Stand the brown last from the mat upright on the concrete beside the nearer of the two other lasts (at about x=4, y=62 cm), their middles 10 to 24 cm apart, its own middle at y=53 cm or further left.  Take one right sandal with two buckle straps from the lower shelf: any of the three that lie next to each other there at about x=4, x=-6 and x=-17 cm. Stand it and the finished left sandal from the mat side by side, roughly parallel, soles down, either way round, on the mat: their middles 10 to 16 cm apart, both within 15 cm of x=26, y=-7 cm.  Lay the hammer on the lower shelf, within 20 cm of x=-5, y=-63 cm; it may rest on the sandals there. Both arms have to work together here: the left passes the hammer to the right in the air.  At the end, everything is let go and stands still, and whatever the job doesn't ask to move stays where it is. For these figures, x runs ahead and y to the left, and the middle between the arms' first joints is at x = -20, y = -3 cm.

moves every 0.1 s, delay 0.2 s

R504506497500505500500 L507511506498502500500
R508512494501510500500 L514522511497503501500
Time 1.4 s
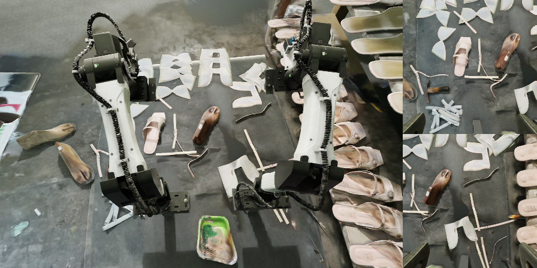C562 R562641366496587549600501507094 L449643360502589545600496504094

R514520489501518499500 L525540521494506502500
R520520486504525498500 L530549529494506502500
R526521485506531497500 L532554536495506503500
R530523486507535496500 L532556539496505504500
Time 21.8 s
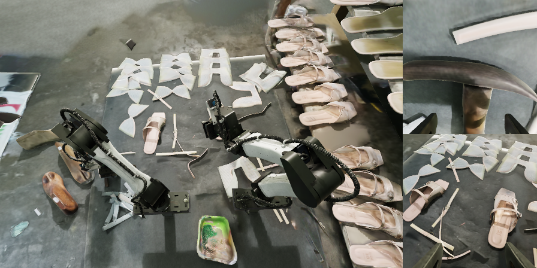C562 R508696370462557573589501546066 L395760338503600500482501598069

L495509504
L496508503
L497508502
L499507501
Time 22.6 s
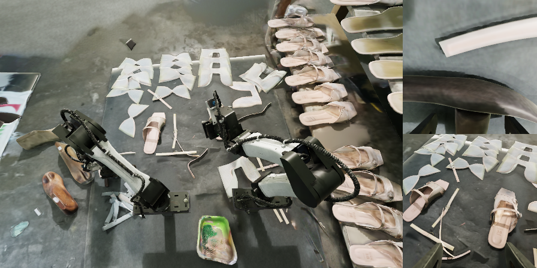C562 R508696370462557573589501546066 L394764339502600501483500599069

hold
hold
hold
L501500500500500500460
L501500500500500500460
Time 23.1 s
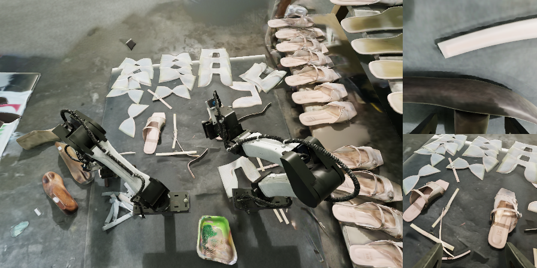C562 R508696370462557573589501546066 L393764339501600501483500599069

L501500500500500500460
L501500499500500500470
L501500499500500500471
L501500499500500500471
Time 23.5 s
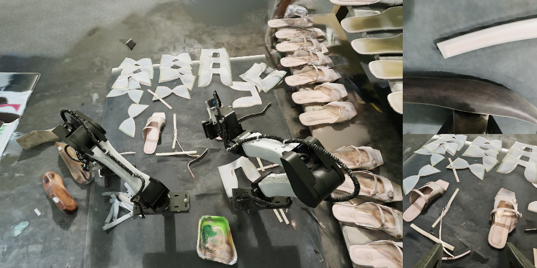C562 R508696370462557573589501546066 L393764339501600501483499599030

hold
L501485499
L501470499
L501444499
L500418500
L503402507500502501490
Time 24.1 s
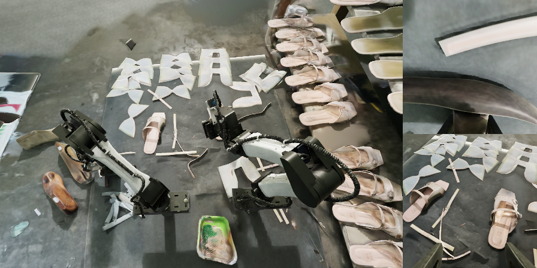C562 R508696370462557573589501546066 L394762338502600500483500599030

L511400510500505500490
L535416518498511498490
L553429529497518496490
L567448539497523496490
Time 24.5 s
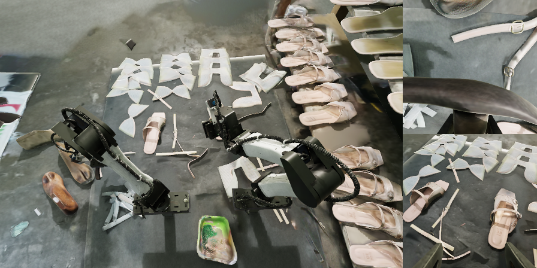C562 R508696370462557573589501546066 L393737341498600503485497599030

L570461542497525497490
L569469543498524499490
L566472545500523500490
L563470548501522501490
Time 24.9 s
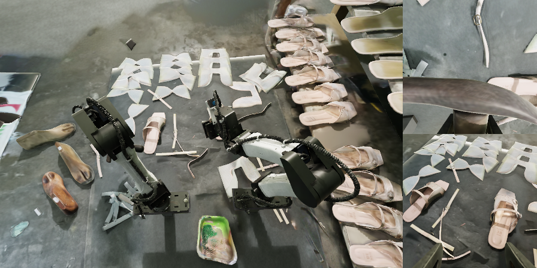C562 R508696370462557573589501546066 L417726356503600499519501598030

L561468551503522502490
L561470552502522501490
L563475549500522500490
L564481544498522500490
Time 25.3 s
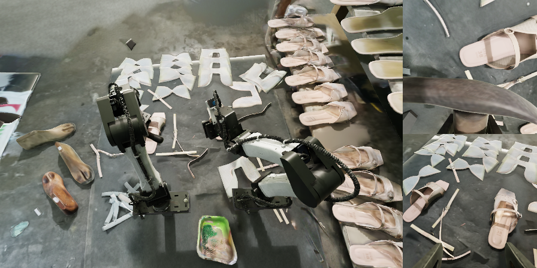C562 R508696370462557573589501546066 L436721371501600501544499590030

L566484539496522500490
L569483533496523500490
L571481531497523500490
L571481522497522500490
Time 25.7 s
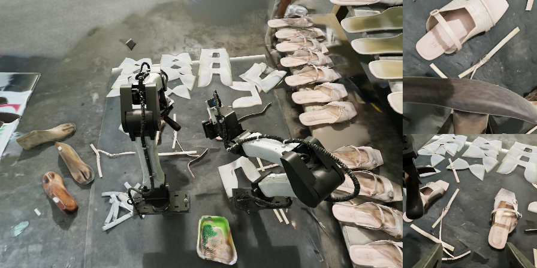C562 R508696370462557573589501546066 L462717390502600502569498572030

L571481515496521501490
L558483505496517501490
L545485499496513501490
L522487494496507501490
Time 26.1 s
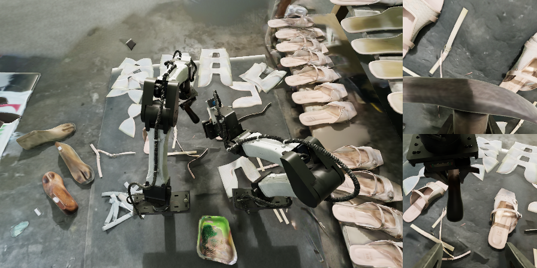C562 R508696370462557573589501546066 L484715399502600502583497556030

L507488493496503501490
L498489495497500501490
L498488496
L498488498
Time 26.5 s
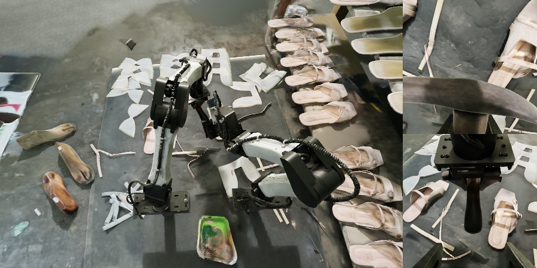C562 R508696370462557573589501546066 L493714398501600500588499548030

L499488498
L499490499
L498493498
L499495499
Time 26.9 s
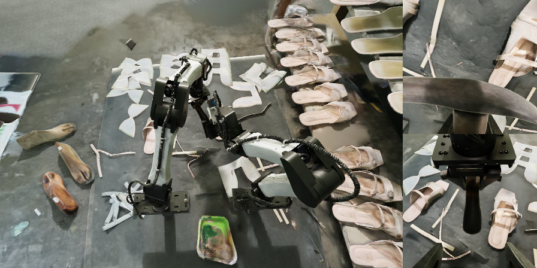C562 R508696370462557573589501546066 L493713398501600499588500548030

L499496500
L499496501
L500496502
L500497502
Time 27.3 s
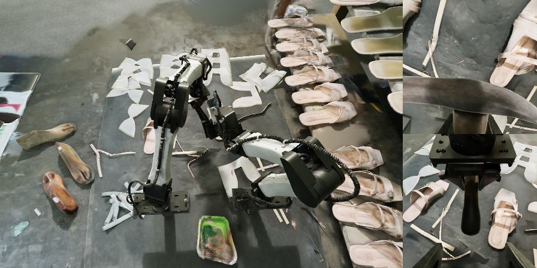C562 R508696370462557573589501546066 L493712397501600497588501548030

L500497502
L500497502
L500497502
L500497502
L500497502
L500497501
L499498501
L500498501
L500498501
L500498501
L500498501
L500498501
L500498501
L500498501
L500498501
L500498501
R496510508 L500498501
R491520515
R486529523
R484529529
R483517531504500502500
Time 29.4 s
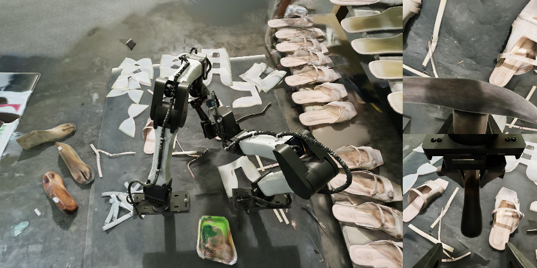C562 R506703372463560571589500546066 L493711397501600498588500548030

R485508530505500503500
R490500521505499503500
R495498512504499502500
R500500505
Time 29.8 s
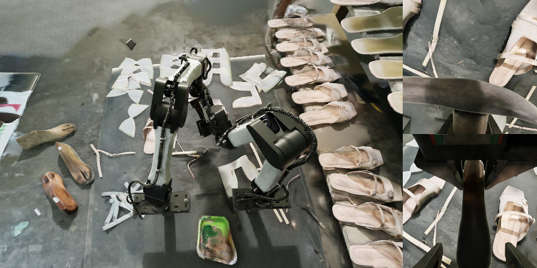C562 R501709381463559572589501545066 L493711397501600498588500548030

R501502502
R502504501
R502505500
R502505500500500498460
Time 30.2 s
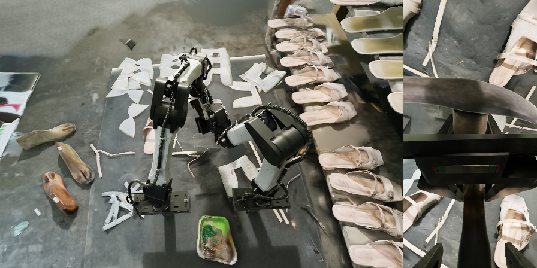C562 R501707382461556573589502545066 L493711397501600498588500548030

R502504499500499498460
R502503500500500499460
R501502499500500499467
R502502499500500499467
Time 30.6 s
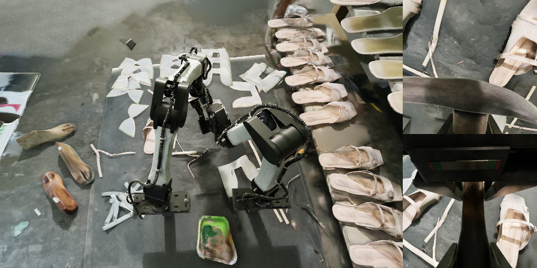C562 R501708382462557573589502546034 L493711397501600498588500548030

R501502499499500499467
R501502499
R501502499
R501502499
R501502499
R501502499
R501502499
R501502499
R501502499
R501502499
R501502499
R501502499
R501501499
R501502499
R501502499 L500500499500500500531
R501502499 L500501499500500500531
L500501499500500500526
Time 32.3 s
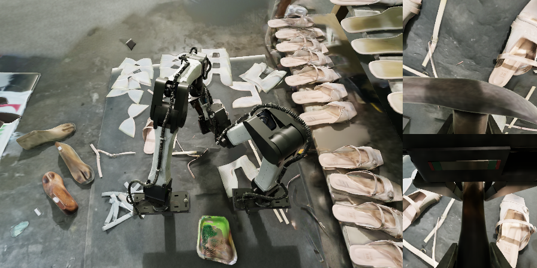C562 R501708382462557573589501546034 L493711397501600498588500548032

R495489505505500504490 L500503499
R492480510508500507490 L499507498
R491479511509500507490 L499507498
R491479511509500507490 L499507498
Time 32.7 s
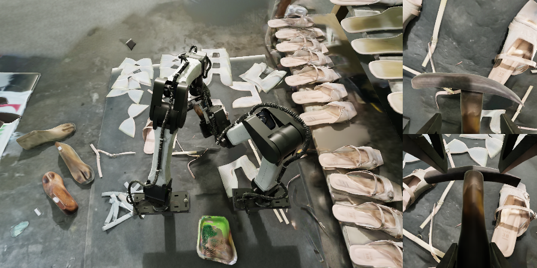C562 R503714379465565567589499546034 L493710398502600500588499548060

R492480510508501506490 L499500499
R493483508507501505490 L499494499
R495486506505501504490 L498484501
R496489505504500503490 L498474501
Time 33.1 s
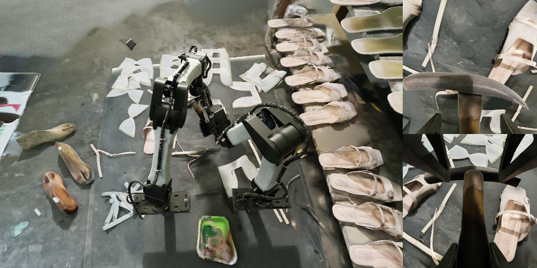C562 R502712380463562569588500547034 L493710398502600500588499548060

R512487505503506502490 L491469498499502501500
R527484504502511502490 L484469492499504502500
R550478505501522501490 L473483482501508503500
R570476505500531500490 L466491479505510503500
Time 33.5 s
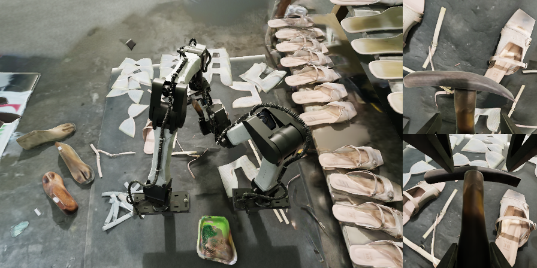C562 R502709381462558572589501546034 L492703400502600503588497548060

R577479502497538498490 L463503477508512503507
R579485497494542497490 L465511487512514502507
R575491494491543496490 L467516494514515502506
R575492493490545496490 L469517498516515502500
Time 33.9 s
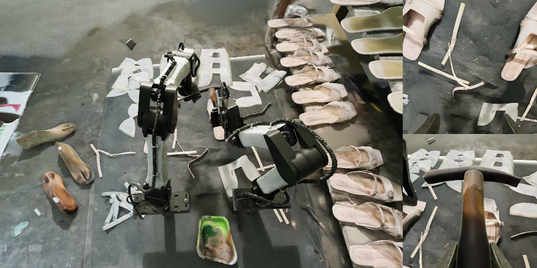C562 R518696384480551584598503521034 L481701390500600502591499542065

R575485495492546496490 L469515500517515502505
R574477496495547497490 L469514501517516502500
R575475493496547497490 L468513502517516502500
R575477490495547496490 L469513501517516502500
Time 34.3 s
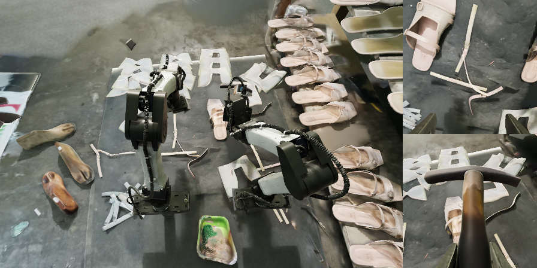C562 R537691384513555582598504482034 L469709383499599510595497531071

R576481485494547495490 L470514500517517502505
R575485481493547494490 L472513501518517501505
R574492477491548494490 L473514502518517501505
R573498473488547493490 L475514503518518500500
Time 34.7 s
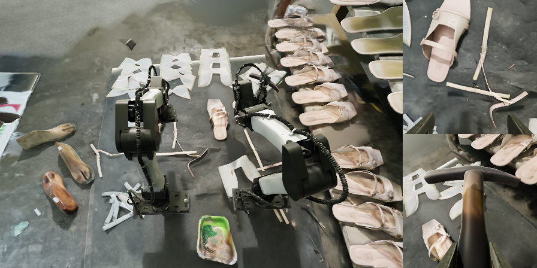C562 R556681385543555572582510443034 L456715377498598520598498521075

R572500469488547493490 L477516504518518500500
R571500466487547492490 L478517505518518500500
R569501463487546492490 L479519506518517500500
R567502460486546492490 L480522507517517500500
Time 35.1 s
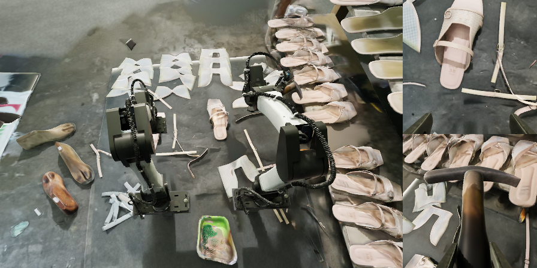C562 R576678384568559543545514412034 L444724371500595530600497509079

R566503455485545492490 L484527508515516500505
R566504451483544492490 L488532506512515500505
R566509445481542492490 L494529507511514500500
R565512441480540492490 L496525508511512499500
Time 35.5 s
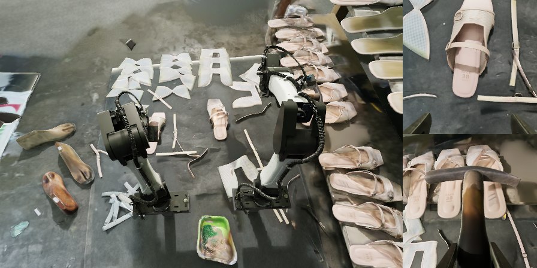C562 R593680382576563515507516402034 L436730369502592538600498501082

R553513441479531492490 L498520510510510499500
R540511445478522493490 L500517509509508499500
R522503455478512494490 L504511508507507498500
R510497464478506494490 L507506507506506498500
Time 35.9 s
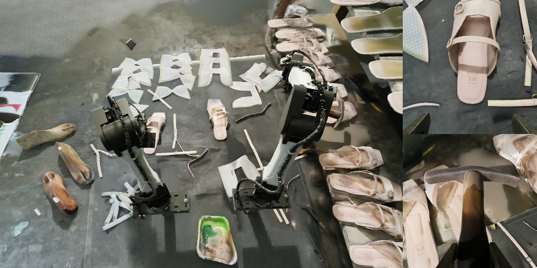C562 R614687372574565484465517408034 L432739369503590543600499494083

R503495469477502494490 L508504506505505497500
R502494470476501495490 L508505504504504496500
R502494470476501495490 L509505503503504496500
R502494470476501495490 L509506502503504496500
